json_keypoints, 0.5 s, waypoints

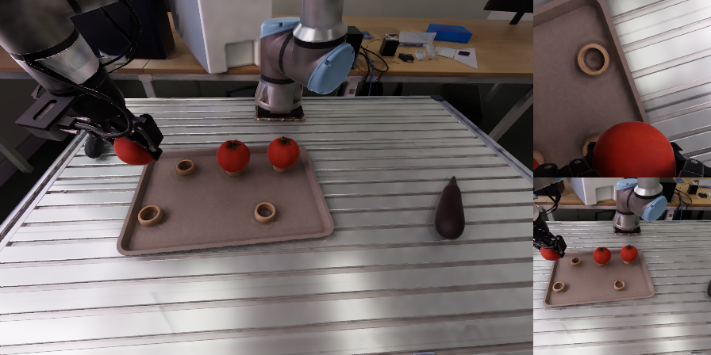R 322 -312 70, -23 8 -97, -30 -95 -1, 71. Camera 690 -90 369, -69 6 -72, 6 100 3
{"arm": {"points": [349.9, -321.2, 186.2, 335.6, -268.2, 70.1, 308.5, -355.5, 69.5]}}

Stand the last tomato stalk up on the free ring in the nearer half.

{"arm": {"points": [334.6, -324.4, 164.3, 314.6, -239.9, 77.6, 270.7, -265.8, 77.5]}}
